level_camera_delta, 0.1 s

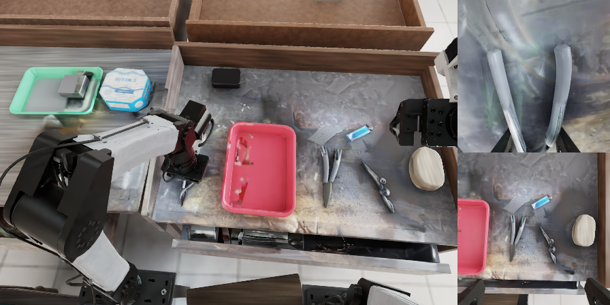R 312 410 246, 3 89 46, 100 0 -5, 95. L -122 704 279, 0 100 0, 96 0 -28, 39. Camera 704, -3 90 45, 100 3 0

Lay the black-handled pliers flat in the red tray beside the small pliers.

R495509503498500500491 L500489501500500500487
